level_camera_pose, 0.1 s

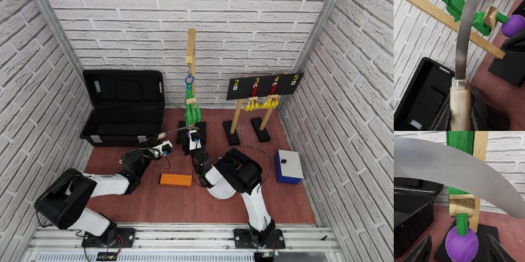R -21 756 568, -27 -7 96, 96 -1 27, 67. L -168 713 519, 33 5 94, 47 86 -21, 22. Camera 904, 1 79 62, 100 -1 0
R495689392473493596596499527067 L458678380533505594547586479022

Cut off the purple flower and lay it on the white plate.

R495690393472495596596498528067 L461677383529502596549586484000
